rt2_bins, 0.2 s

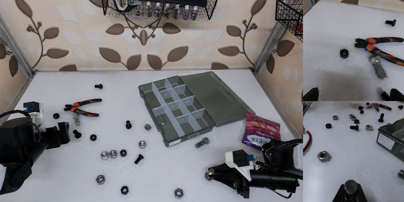R 205 -203 39, 22 91 -34, 97 -24 -1, 15. L 363 313 62, 85 11 -52, 15 -99 5, 94. Camera 10 -13 571, 68 -2 -74, -3 -100 0

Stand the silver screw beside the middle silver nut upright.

0 128 128 128 127 128 128 255 128 128 128 128 128 128 0
